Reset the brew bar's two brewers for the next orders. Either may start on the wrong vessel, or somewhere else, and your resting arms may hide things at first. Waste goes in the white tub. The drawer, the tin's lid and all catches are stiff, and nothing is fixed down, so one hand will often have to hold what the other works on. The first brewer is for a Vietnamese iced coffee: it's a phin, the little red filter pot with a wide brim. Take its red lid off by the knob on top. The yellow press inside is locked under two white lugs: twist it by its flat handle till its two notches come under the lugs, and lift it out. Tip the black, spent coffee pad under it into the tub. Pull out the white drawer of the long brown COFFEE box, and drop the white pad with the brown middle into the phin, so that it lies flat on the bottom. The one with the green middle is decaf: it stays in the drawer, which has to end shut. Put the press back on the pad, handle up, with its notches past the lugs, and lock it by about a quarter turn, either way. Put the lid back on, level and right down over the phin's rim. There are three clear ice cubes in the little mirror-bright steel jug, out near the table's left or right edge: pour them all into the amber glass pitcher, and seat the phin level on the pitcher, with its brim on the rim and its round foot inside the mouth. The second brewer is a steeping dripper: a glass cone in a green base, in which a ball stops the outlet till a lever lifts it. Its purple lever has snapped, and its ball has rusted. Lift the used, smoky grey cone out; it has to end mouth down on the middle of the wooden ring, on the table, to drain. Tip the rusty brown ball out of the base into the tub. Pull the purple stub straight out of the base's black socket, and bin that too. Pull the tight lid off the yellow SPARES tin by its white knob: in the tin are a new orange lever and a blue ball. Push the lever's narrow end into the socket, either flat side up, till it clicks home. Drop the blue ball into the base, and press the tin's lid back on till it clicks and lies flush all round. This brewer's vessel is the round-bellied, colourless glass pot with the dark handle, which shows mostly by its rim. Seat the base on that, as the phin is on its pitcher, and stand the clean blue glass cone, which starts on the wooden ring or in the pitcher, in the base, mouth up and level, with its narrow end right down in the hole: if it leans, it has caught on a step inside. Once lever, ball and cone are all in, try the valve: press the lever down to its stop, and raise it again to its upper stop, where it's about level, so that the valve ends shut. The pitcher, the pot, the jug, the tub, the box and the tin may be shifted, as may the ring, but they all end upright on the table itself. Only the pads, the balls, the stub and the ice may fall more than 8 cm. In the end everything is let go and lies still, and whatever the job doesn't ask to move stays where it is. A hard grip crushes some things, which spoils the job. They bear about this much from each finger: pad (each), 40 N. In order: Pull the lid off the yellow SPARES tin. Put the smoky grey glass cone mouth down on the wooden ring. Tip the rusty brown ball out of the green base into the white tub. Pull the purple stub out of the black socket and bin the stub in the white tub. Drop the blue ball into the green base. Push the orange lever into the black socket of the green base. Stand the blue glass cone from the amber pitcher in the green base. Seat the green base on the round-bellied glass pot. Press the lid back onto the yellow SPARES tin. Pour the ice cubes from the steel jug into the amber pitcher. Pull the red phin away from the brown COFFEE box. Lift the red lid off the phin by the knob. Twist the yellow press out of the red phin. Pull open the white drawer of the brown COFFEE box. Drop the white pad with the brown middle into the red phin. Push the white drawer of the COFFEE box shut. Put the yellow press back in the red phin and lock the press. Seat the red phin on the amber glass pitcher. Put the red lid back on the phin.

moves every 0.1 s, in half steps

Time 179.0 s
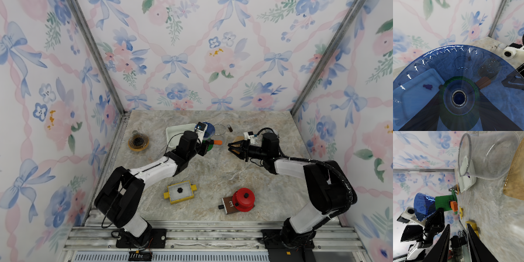C551 R543684372411524539522597489030 L514675381546540579586500450058

R504476514505506507500
R503480510507504505500
R503484508506504503500
R503484508508502503500
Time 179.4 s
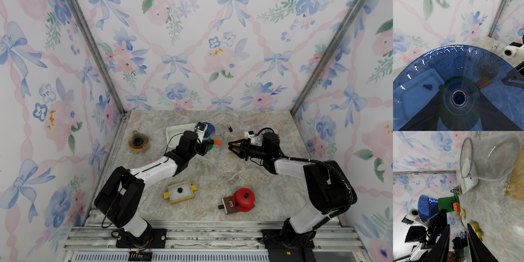C551 R543682373411523540520597489030 L514675381546540579586500450058

R505488505506502501500
R503492504
R502496500
hold
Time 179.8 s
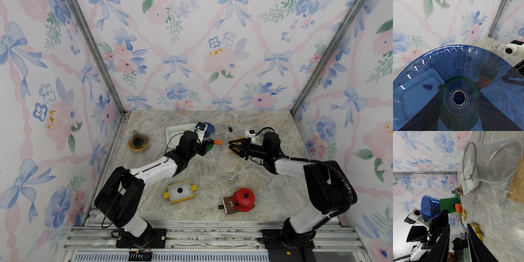C551 R544682374411521541519598491030 L514675381546540579586500450058

hold
hold
R483504508
R466510517500500502500
R455514524
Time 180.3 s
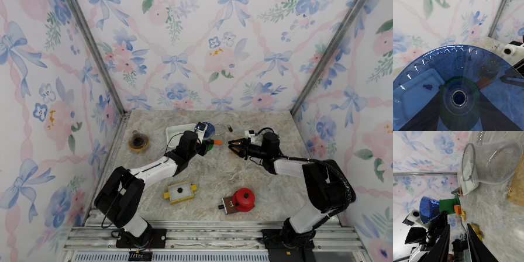C551 R543683375412522542519598490030 L514675381546540579586500450058

R445514529501498504500
R448500531
R452490533507500505500
R454488530506502503500
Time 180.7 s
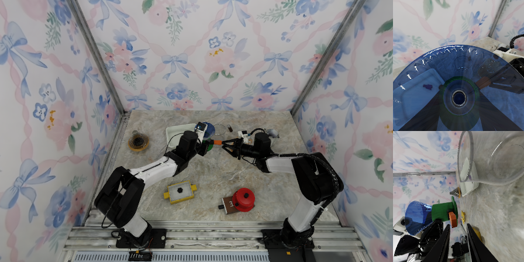C551 R536687378411522541519598489030 L514675381546540579586500450058

R453490528
R466490521
R478492515
R487502512
